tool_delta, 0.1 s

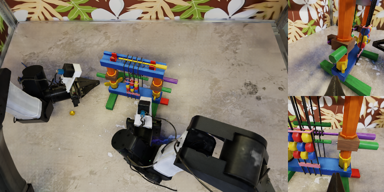R 5 651 318, 17 15 98, 99 -1 -17, 0. L -168 648 399, 92 14 37, 37 -1 -93, 0. Camera 720, -1 88 48, 100 1 0

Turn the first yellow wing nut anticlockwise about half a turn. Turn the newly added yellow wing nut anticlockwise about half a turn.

R501501499499500501500 L500500500500500500500
